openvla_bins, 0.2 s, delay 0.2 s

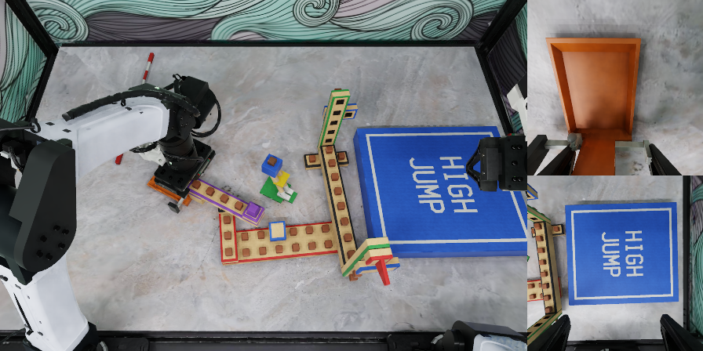R 338 -11 523, 1 4 100, 100 1 -1, 82. L -150 12 762, 0 46 89, 47 -78 41, 66. Camera 717, 0 -45 -89

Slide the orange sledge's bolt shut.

128 128 128 128 128 128 223 128 128 128 128 128 128 138
